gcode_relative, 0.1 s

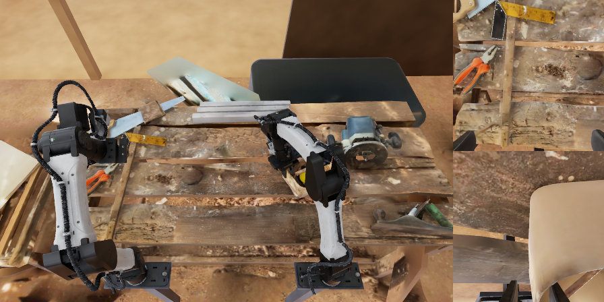R 332 -205 95, -24 -27 -93, 44 -89 15, 26. L 278 361 310, 48 0 -88, 3 -100 1, 94. Camera -179 4 990, 56 2 -83, 0 -100 -2

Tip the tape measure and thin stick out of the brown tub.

T1 G91 G1 X-0.3 Y-0.3 Z-1.5 A0.0 B0.1 C-0.1 S24.6
